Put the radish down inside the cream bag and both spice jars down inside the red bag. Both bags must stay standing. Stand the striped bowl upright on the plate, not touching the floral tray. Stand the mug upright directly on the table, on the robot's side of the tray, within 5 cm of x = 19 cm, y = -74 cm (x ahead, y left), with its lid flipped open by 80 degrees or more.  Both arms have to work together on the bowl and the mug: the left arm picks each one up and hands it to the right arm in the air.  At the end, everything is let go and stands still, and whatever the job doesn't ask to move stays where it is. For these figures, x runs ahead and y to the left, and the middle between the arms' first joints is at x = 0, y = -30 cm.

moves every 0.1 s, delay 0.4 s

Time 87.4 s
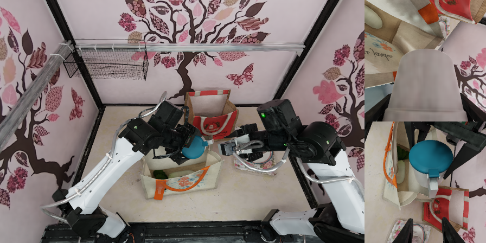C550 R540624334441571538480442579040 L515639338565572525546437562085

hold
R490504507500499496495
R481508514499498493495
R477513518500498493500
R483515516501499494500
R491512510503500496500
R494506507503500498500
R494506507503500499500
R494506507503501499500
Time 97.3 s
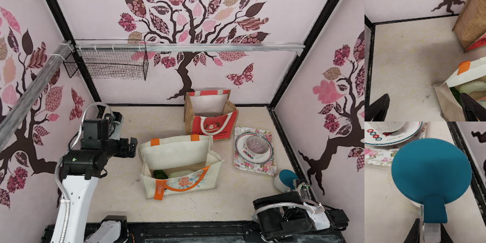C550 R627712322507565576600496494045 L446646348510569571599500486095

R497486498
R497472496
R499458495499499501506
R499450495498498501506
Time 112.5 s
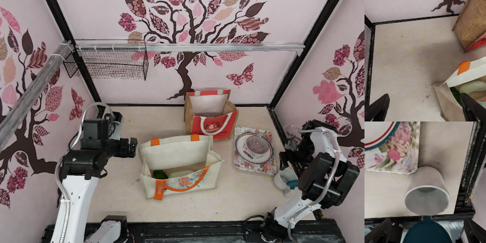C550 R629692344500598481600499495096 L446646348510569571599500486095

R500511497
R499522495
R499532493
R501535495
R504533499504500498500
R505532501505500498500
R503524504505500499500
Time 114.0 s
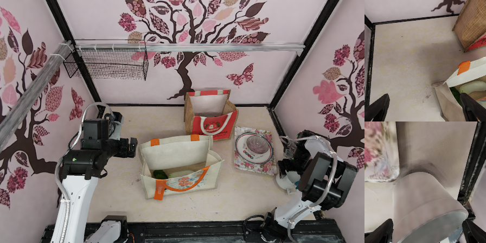C550 R633704339509597478599489495088 L446646348510569571599500486095

R496504504503500503488
R501500504503500500488
R502500501501500499488
R502499499500500499488
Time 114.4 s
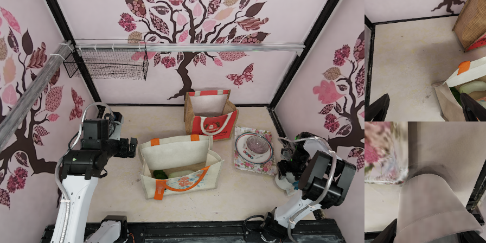C550 R629708339501597478600498495069 L446646348510569571599500486095

R502499499500500499488
R502499498499500499488
R502499498499500499488
R501499499499500499488
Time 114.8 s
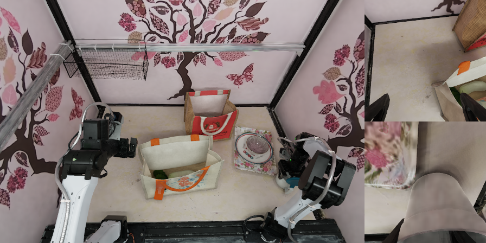C550 R628709340499598481600500495052 L446646348510569571599500486095

R501499499500500499488
R501499499500500499488
R501499499500500499488
R501499499500500499488
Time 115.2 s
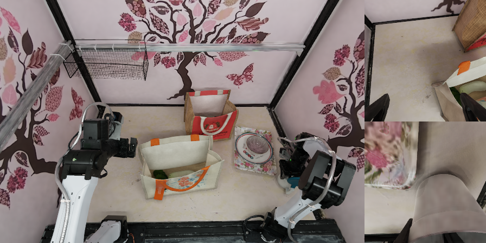C550 R628709340499598481600500495034 L446646348510569571599500486095

R501499499500500499489
R501499499500500500491
R500499500500500500494
R500499500500500500495
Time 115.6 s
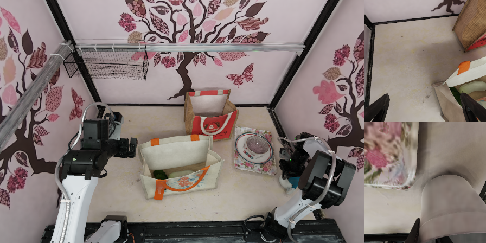C550 R628709340499598481600500495016 L446646348510569571599500486095

R500499500500500500495
R500499500500500500495
R500496497500500500504
R499494493
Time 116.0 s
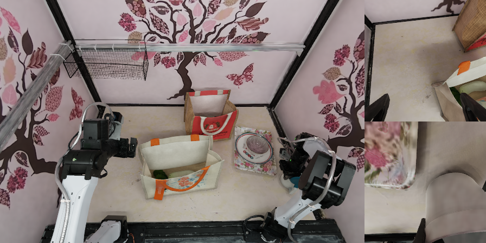C550 R629709340499598480600500495007 L446646348510569571599500486095

R498494489
R498496485
R499500485
R500503488
R500502493
R501501498
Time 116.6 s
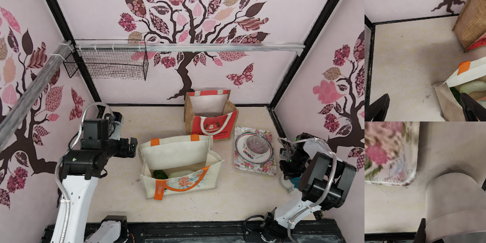C550 R628708338500598481600499496007 L446646348510569571599500486095

R502499500501500499540
R502499500501500499540
R502499500501500499540
R501500500501501500540
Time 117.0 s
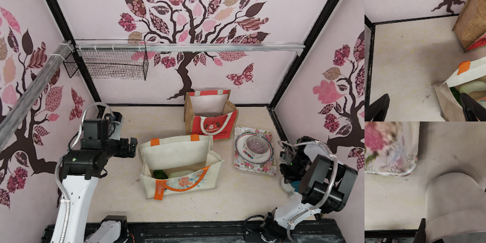C550 R627709335499598479600500496007 L446646348510569571599500486095

R501501500501501500540
R501501500501500500524
R500500501500500500508
hold
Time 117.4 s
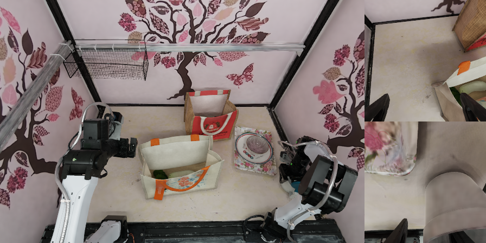C550 R628708335500598480600499496073 L446646348510569571599500486095

hold
hold
hold
R500488503
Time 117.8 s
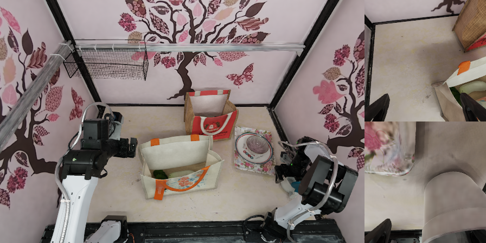C550 R628709335500598480600499496096 L446646348510569571599500486095

R500476506
R500458509
R499446510501501501500
R495443511505501501500
R491444511510500502500
R489454509510500502500
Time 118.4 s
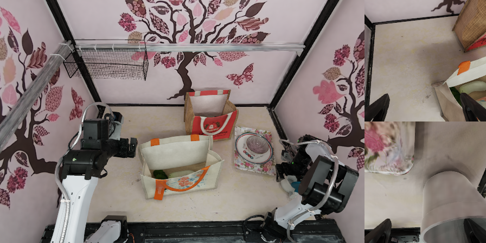C550 R629703337501598482600498496096 L446646348510569571599500486095

R488462509510500503500
R489479506506500504500
R490490504503500504500
R492497502501500504500
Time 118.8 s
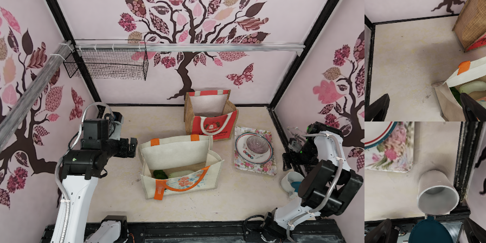C550 R631685343504600492600495495096 L446646348510569571599500486095

R494497503
R495498503
R495497504
R496498504
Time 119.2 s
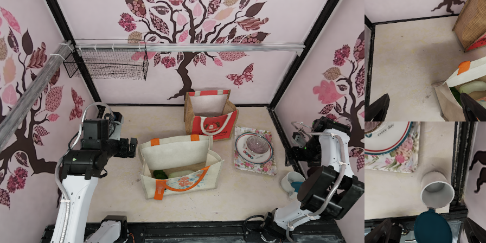C550 R630681343503600496600497495096 L446646348510569571599500486095

R497499503
hold
hold
hold
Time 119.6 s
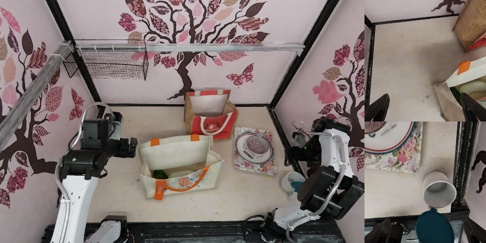C550 R629680344502600497600498495096 L446646348510569571599500486095

hold
R506510496497502500500
R512518492494505500500
R518528488491507501500
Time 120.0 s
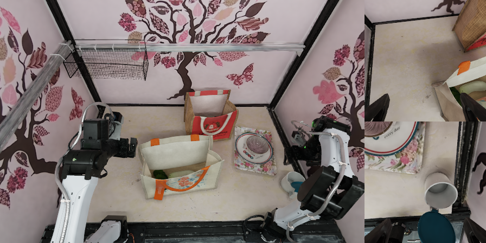C550 R628680344501600498600499495096 L446646348510569571599500486095

R523537486489509501500
R525539485489510500500
R525538486490509499500
R518532489493506498500
R512528491496503498500
R507523493497501497500
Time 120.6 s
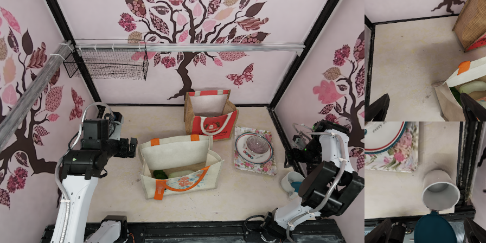C550 R632688341497599490599502487096 L446646348510569571599500486095

R507520494498500497500
R507519495498500497500
R507519494
R507518494
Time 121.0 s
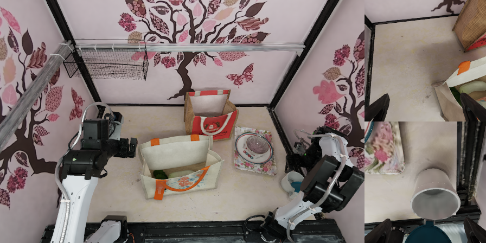C550 R634696339495599485599502483096 L446646348510569571599500486095

R506519493
R506519493
R506520492
R507518493
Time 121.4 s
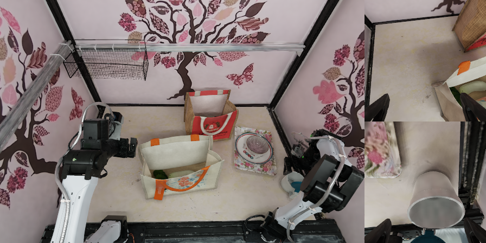C550 R635699339496599486599501483096 L446647348510569571599500486095

R506518493
R504519491
R501520491497501501500
R498522490497501503500
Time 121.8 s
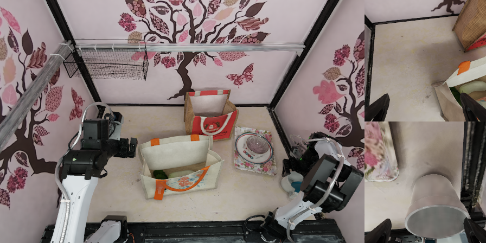C550 R635702339498599486599499483096 L446647348510569571599500486095

R494523489497501505500
R491521489497501506500
R487519488496500508500
R484517488496500510491
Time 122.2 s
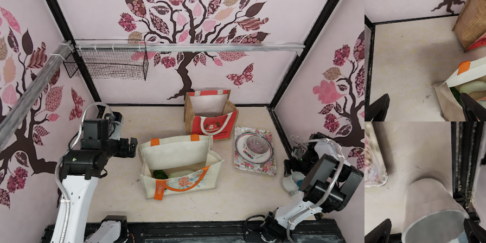C550 R639704339504599487598493483096 L446647348510569571599500486095

R483517487495500510491
R482516487496500511482
R481517487495500511482
R479517487496500512482
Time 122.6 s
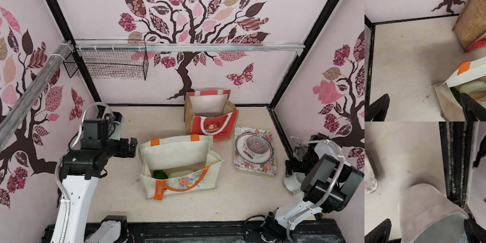C550 R641705340508599488598490482093 L446647348510569571599500486095

R485514488495500509482
R495506494498499504482
R503500500500499499482
R504499500500499498482
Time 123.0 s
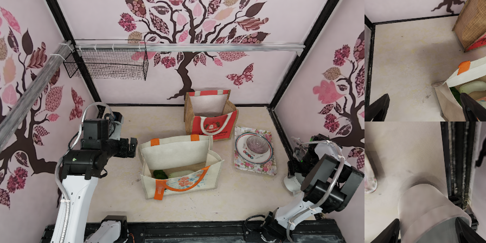C550 R638708338501599486598496481068 L446647348510569571599500486095

R504499500500499498482
R505499500500499498482
R504499500500500498482
R504499501500500498483
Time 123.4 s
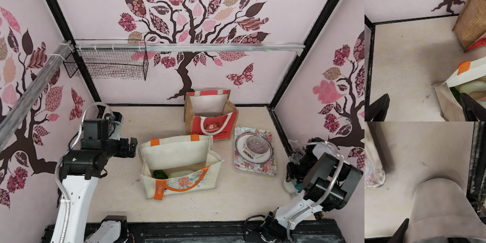C550 R635709336496599484598501482041 L446647348510569571599500486095

R503499501500500498486
R503499501500500498490
R502499501500501499493
R502499501500501499495
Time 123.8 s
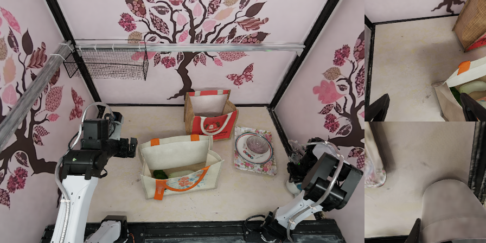C550 R635709336496599484598501483013 L446647348510569571599500486095

R502499501500500499495
R502499501
R502499501
hold
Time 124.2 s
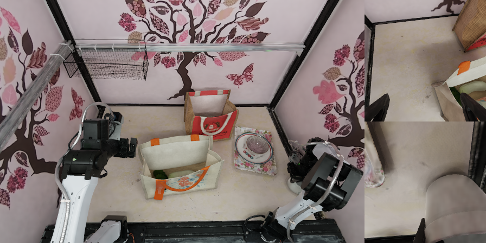C550 R636709336497599484599500483007 L446647348510569571599500486095

hold
hold
R498496501
R496493500
R486492498
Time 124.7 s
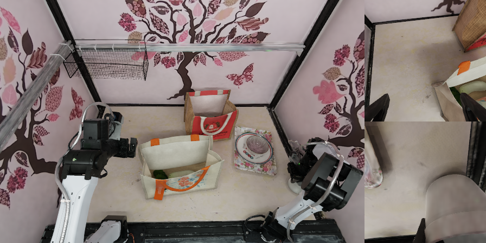C550 R636709336498599484599499483007 L446647348510569571599500486095

R477491495
R467491494
R460493491
R458497489499502502494
R459501489499503502494
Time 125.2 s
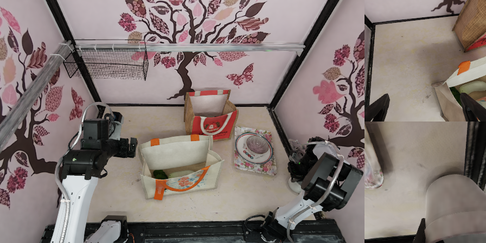C550 R635708337498599484599499483007 L446647348510569571599500486095

R465504490499504503494
R470505492500504502494
R478506494501504502494
R484506496501503502494
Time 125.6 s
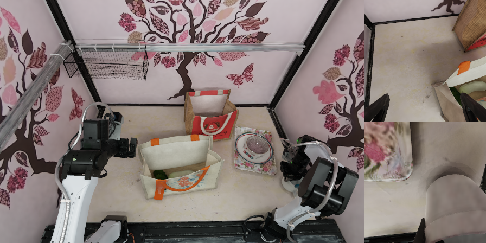C550 R625707336501599484599497485007 L446647348510569571599500486095

R490504498502503502494
R493502498502502502494
R493502497
R492501497
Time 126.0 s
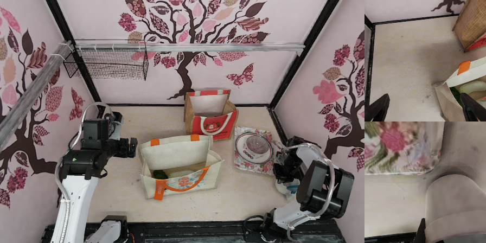C550 R618709335500598482599497484007 L446647348510569571599500486095

R492501497501501502538
R493501497501501502538
R493500497501500502526
R495500498
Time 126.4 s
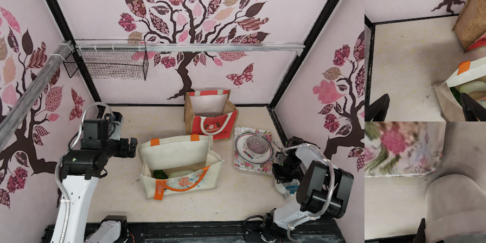C550 R618709335500599483598497483007 L446647348510569571599500486095

R497500500
hold
R500493501
R500486502
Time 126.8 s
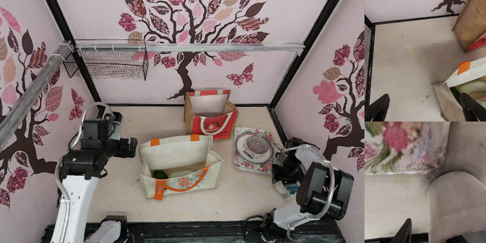C550 R617709334499599484598498482044 L446647348510569571599500486095

R501477503
R502470505
R502468505
R500469502
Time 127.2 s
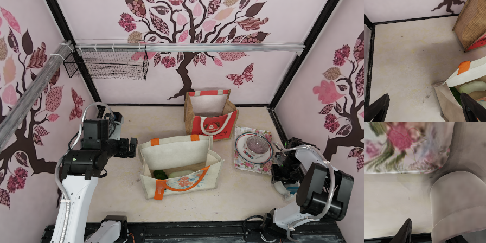C550 R616709334498599484598499482044 L446647348510569571599500486095

R503466504500500500518
R506463507503500500518
R510458512506499499531
R512456513507499499522
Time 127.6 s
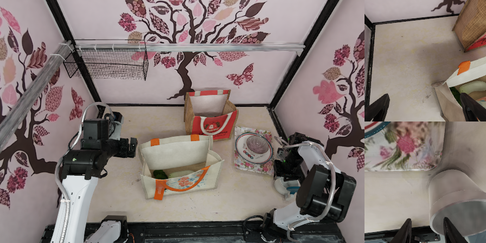C550 R617701337499599486598499482044 L446647348510569571599500486095

R512459511507498499526
R512464509506498499515
R507478503502498500508
R504488499
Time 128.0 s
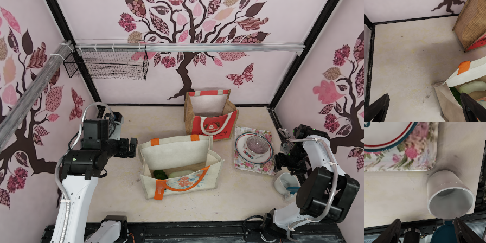C550 R619689342500600492598499483082 L446647348510569571599500486095

R503495497
R503497498
R504497500
R505497501
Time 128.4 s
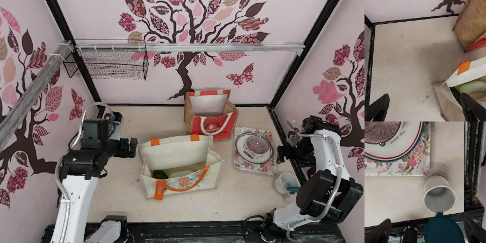C550 R621681345501600499599498483096 L446647348510569571599500486095

R504498501
R503500501
hold
hold
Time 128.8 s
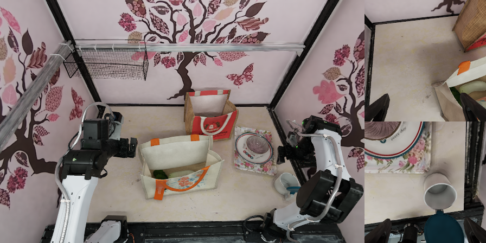C550 R621680344501600498599499484096 L446647348510569571599500486095

hold
hold
hold
hold
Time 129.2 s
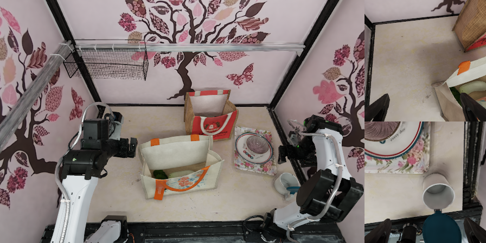C550 R622680344501600497599499484096 L446647348510569571599500486095

hold
hold
hold
hold
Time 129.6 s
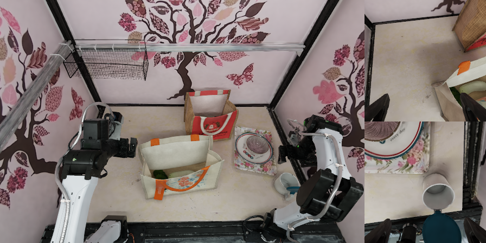C550 R622680344501600497599499484096 L446647348510569571599500486095

hold
hold
hold
hold
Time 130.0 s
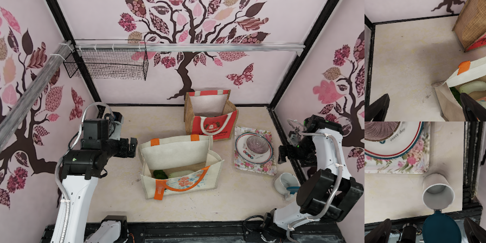C550 R622680344501600497599499484096 L446647348510569571599500486095

hold
hold
hold
hold
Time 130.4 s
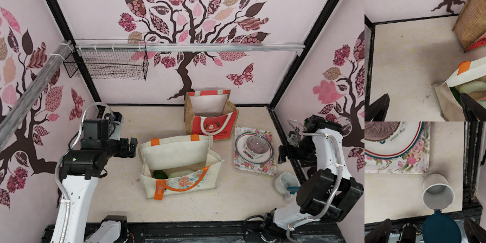C550 R622680344501600497599499484096 L446647348510569571599500486095

done
